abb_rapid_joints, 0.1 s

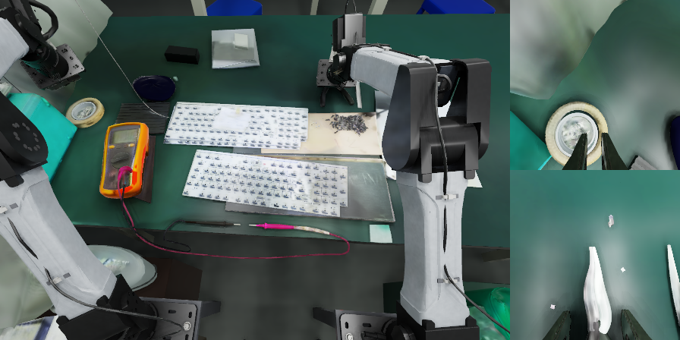R joints 8 148 118 -20 7 7, 640 -169 14, 66 -4 -75, -4 -100 1, 44. L joints 27 135 119 -39 -8 -10, 522 523 110, 46 39 -80, 64 -77 -1, 14. Camera 56 3 530, 46 6 -89, 6 -100 -4
T_ROB_R: MoveAbsJ [7.5,147.7,118.1,-19.7,6.8,7.1], vmax, fine, tool0;
T_ROB_R: g_MoveTo 44.2;
T_ROB_L: MoveAbsJ [27.1,134.5,119.0,-38.6,-7.8,-9.9], vmax, fine, tool0;
T_ROB_L: g_MoveTo 14.1;

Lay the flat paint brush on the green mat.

T_ROB_R: MoveAbsJ [7.4,142.2,119.1,-26.9,6.6,6.4], vmax, fine, tool0;
T_ROB_L: g_MoveTo 13.4;
